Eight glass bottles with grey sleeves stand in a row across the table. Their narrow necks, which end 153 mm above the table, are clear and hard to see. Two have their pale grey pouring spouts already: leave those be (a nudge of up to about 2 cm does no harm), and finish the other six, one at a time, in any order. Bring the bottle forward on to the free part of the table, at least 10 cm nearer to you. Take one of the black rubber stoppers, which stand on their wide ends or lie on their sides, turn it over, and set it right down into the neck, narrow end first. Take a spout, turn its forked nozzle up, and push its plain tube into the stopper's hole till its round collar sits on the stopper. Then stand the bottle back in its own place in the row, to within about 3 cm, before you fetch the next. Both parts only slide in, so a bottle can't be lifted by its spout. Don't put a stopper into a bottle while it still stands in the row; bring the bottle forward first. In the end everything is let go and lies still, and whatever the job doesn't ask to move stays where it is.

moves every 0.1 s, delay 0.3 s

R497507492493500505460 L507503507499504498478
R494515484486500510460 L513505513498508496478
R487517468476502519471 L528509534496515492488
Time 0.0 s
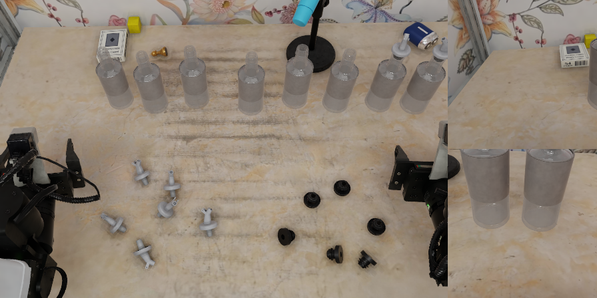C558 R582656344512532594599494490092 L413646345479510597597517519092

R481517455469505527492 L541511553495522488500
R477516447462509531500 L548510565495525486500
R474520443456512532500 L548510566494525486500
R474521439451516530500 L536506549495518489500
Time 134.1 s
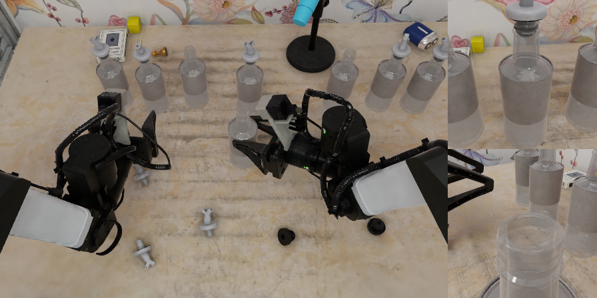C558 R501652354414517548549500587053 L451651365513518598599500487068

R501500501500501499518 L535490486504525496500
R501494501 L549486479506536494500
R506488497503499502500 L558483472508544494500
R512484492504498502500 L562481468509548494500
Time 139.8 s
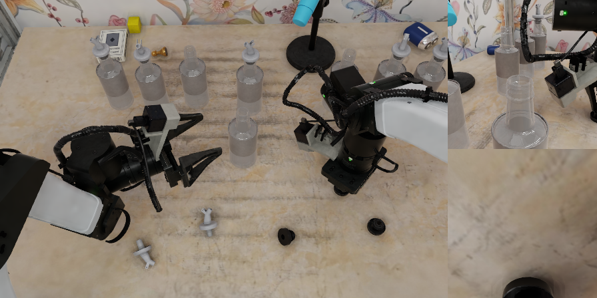C558 R548672335501600500566499575012 L488643346590500543543500410074

R498474497501501502490 L500496495489501494482
R486451504512503510490 L500491487477501488490
R475427511522504519490 L500485479467502483500
R459415515536505531490 L501480470459503479500
R449417515542504539490 L502478467455503477500
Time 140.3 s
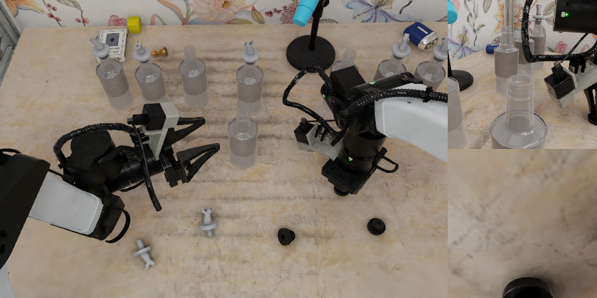C558 R548672335501600500566499575012 L488643346590500543543496410057

R446432505540501542490 L501482465452503477500
R445438503537499544490 L501487465449503478500
R447438500535496545490 L500489466448503478500
R447432498535493546490 L500489467448503478500
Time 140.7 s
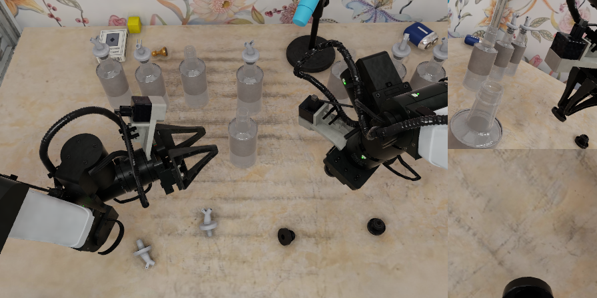C558 R539652334478593530570494571012 L488637338591499541536456418057

R447427496536489547490 L499492467448503479500
R448423493537486547490 L499493468448502480500
R452419487537483547490 L499494470452502483500
R455414482538481547490 L500496472455502485500
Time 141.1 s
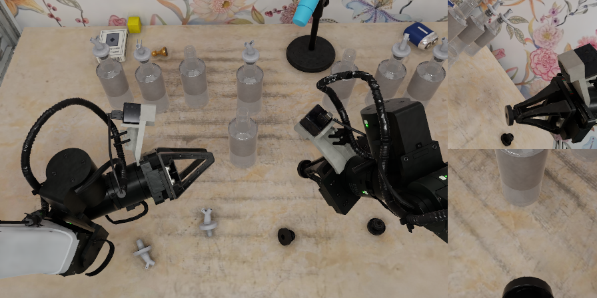C558 R527644329447568551569499573012 L489631328593498537520419445057

R460419480536480543490 L499501480467501490500
R464428479532480538490 L499506485477501494500
R474456486520486525490 L499508492486499498500
R483477491510491514490 L498507495491499499500
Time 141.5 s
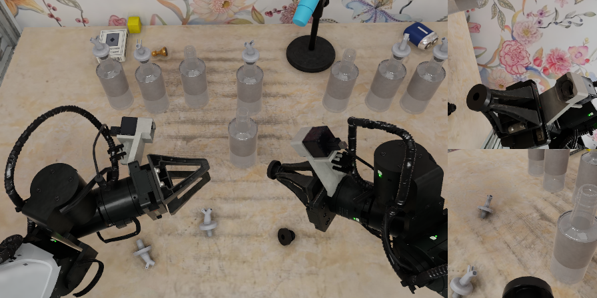C558 R514636324421529554557503582012 L489626319594497534504402482057

R492478495507495509490 L498504496495499500500
R496480497506497507490 L498504496496499500500
R497480498505499506490 L498504496497499500500
R498482499505499505490 L498503497
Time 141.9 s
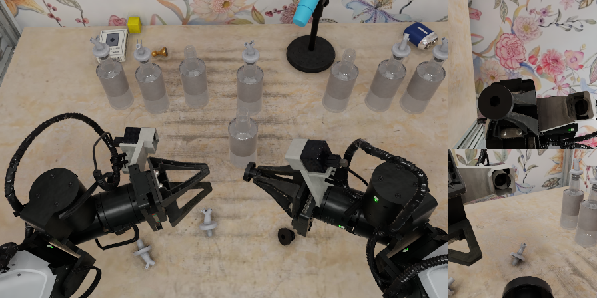C558 R506632321411508545545502589012 L489627317594499534501400495057

R498483499504500505490 L498502497
R499484500504500505490 L499501498
R499485500504500504490
R500489501503500503490
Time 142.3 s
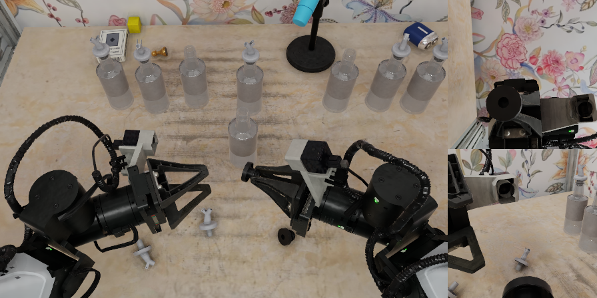C558 R505631320410506544544501590012 L489628316594500534501400497057

R500492500
R500494501
R500496500
R500496500
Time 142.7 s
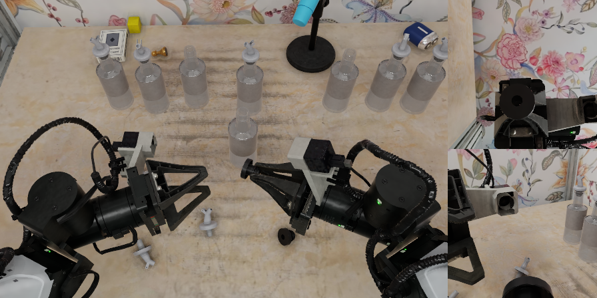C558 R505628320410502544544500590012 L488628316594500535501400498057

R500497501
R500497501
R500497501
R500497501
R500497501
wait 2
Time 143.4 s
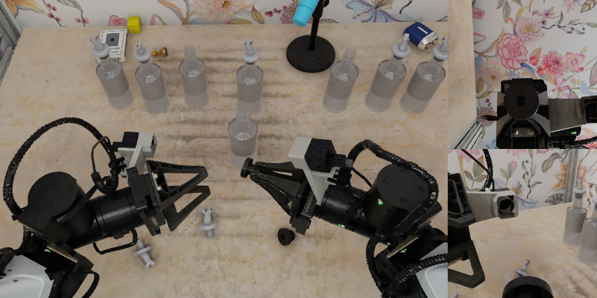C558 R505627320410501544544500590012 L488628316594500535501400498057

hold
hold
L500499502501499500500
L500497504
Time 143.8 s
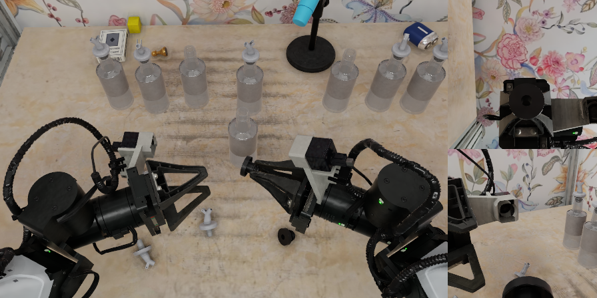C558 R505626320410500544544500590012 L488628316594500535501400498057

L509496509501498500500
L517495513502497500500
L527495517
L530493521502497499500
L528492520503498499500
L524490518504498498500
L516490513504498498500
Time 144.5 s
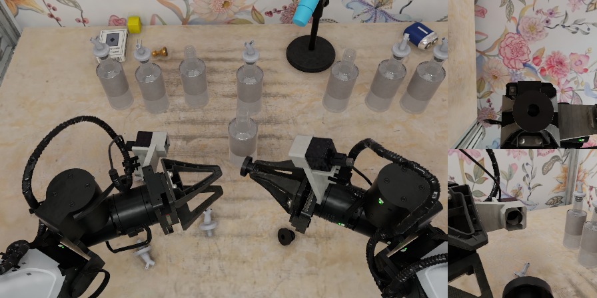C558 R505626320410500544544500590012 L493629316594502534502400500057

L511490510504499498500
L506490508504499498500
L504490507504499498500
L503491506504499498500
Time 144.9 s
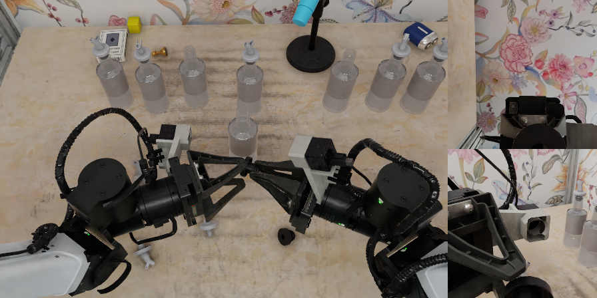C558 R505627320410501544544500590012 L502630320594503534503400501057

L503491506504499499500
L503491506503500499500
L503492506503500499500
L502494505503500499460
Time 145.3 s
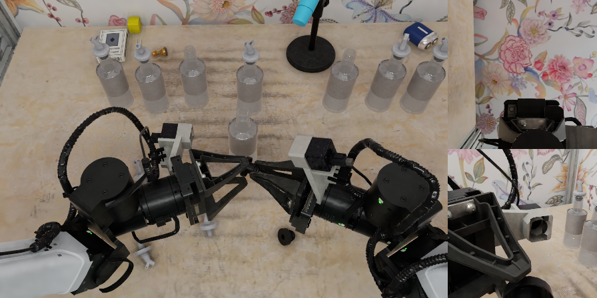C558 R505627320410501544544500590012 L502629320594502535503400500057

L501498502502500500460
L500499501501500500471
L500499501501500500482
L500499501501500500482
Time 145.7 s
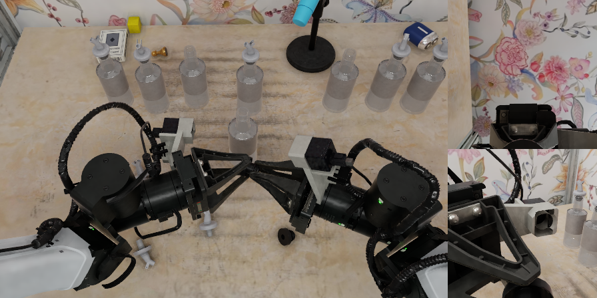C558 R505627320410501544544500590012 L503627321594501535501400498038

L500499501501500500482
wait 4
R500500500500500500524
R500500500500500500524
R500500500500500500520
hold
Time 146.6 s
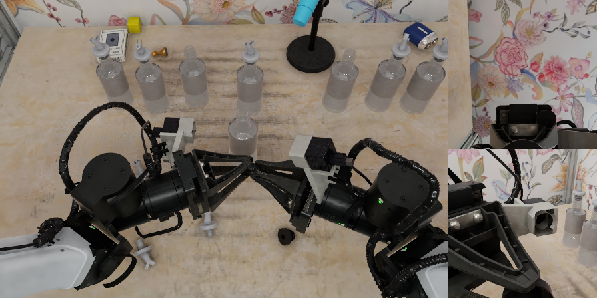C558 R505627320410501544544500590014 L503627322594501535501400498027

hold
hold
R504499496501499500500 L493505501499501502490
R509497492502497501500 L487510503500501505490
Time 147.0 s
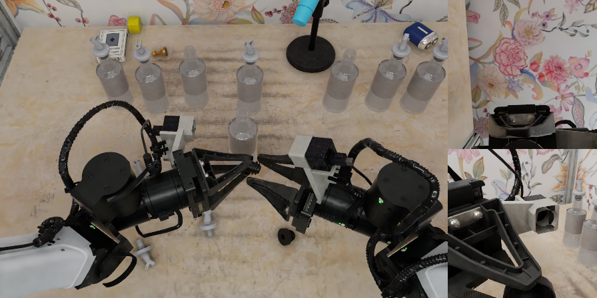C558 R505627320410501544544500590035 L503627322594500535501400496027

R519497498505498502539 L486514509508501514490
R528500506508499503539 L488519512514500523490
R526516530506502502521 L494514514523503532490
R518529547504503501500 L498508515531506537490
R509539557501503499500 L499506516534509540490
R507533558501504500500 L498510515534512542490
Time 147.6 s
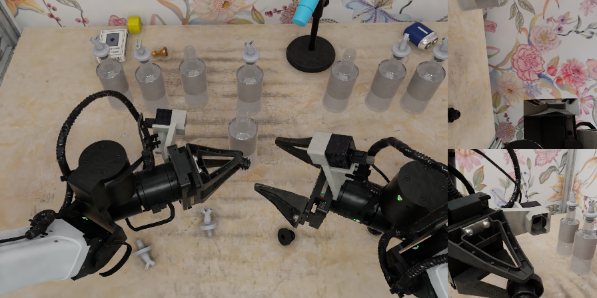C558 R511624322410495544544496590073 L500630326593509536514402487027

R505525542500503500500 L496514515532514542490
R504525527496502499500 L495516515531517543490
R503520511495500498500 L494521515528520543490
R502515504496500499500 L494523513526522543490
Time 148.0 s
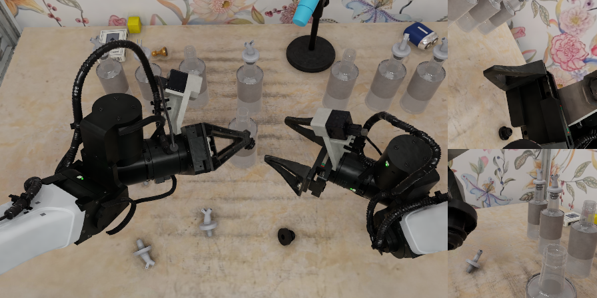C558 R515637341413498548548497587073 L502626333590524535540423451027

R503513501496500499500 L493522512525526541490
R502514501496500499500 L492520510524528540490
R502513501496501499500 L493516511521529536490
R503513501496501499500 L494514511518528532490
